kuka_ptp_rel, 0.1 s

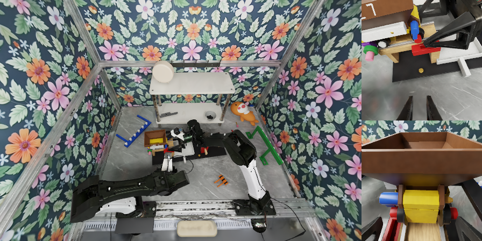R joints 38 131 81 23 -58 -22, 342 142 109, -15 96 -24, 99 15 -2, 94. L joints -71 65 35 -43 -50 -59, 190 153 128, 79 7 -61, -1 -99 -14, 19. Camera -125 84 908, 63 -1 -78, -2 -100 0

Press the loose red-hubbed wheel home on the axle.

R: PTP_REL {A1 0.01, A2 -0.17, A3 -0.06, A4 -0.37, A5 0.16, A6 -0.19}
R: GRIP(94.6)
L: GRIP(20.4)
